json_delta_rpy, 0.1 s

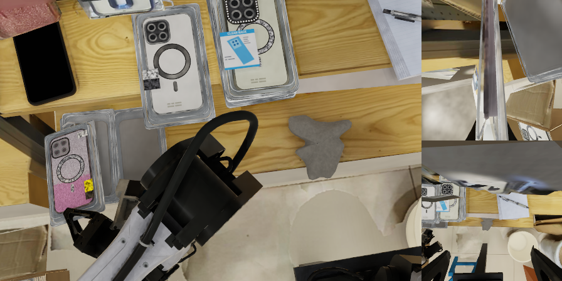R 272 -282 311, 47 -2 -88, -1 -100 2, 92. L 196 223 -160, 65 67 -35, -25 -24 -94, 14. Camera 94 -3 698, 22 -4 -97, -17 -99 0

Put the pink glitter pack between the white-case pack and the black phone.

{"left": {"rotation": {"roll": -0.1, "pitch": -0.1, "yaw": 0.0}, "grip": 0.00}}
